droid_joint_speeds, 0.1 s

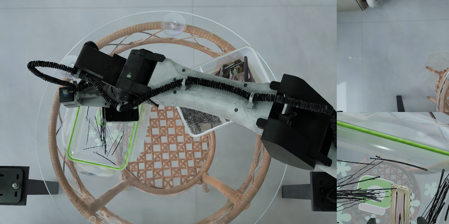R joints 69 142 120 -51 -8 -24, 170 121 30, -3 33 -95, 100 9 0, 38. L joints 13 77 97 -84 7 12, 274 444 314, 46 -1 -89, 0 -100 1, 94. Camera -8 -6 854, 20 1 -98, 2 -100 -1

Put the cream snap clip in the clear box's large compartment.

[0.00, 0.01, -0.11, 0.12, 0.01, 0.05, 0.61, 0.00, 0.00, 0.00, 0.00, 0.00, 0.00, 0.00]
